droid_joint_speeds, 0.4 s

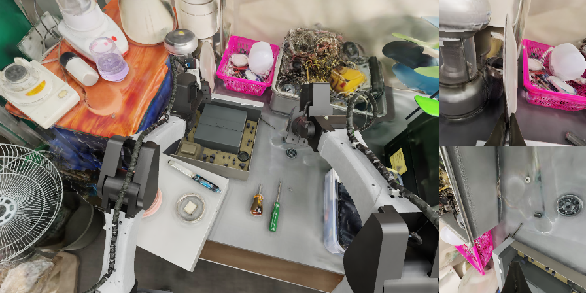R joints 7 110 89 -31 6 103, 505 -188 139, 61 -4 -79, -78 13 -61, 1. L joints -9 139 104 20 -1 -11, 679 119 127, 95 -14 -27, -9 -98 18, 6. Camera 84 9 699, 50 4 -86, 9 -100 1

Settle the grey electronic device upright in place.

[0.00, 0.01, 0.01, 0.00, 0.00, 0.00, 0.99, -0.02, 0.00, 0.00, 0.01, -0.05, 0.00, 1.00]
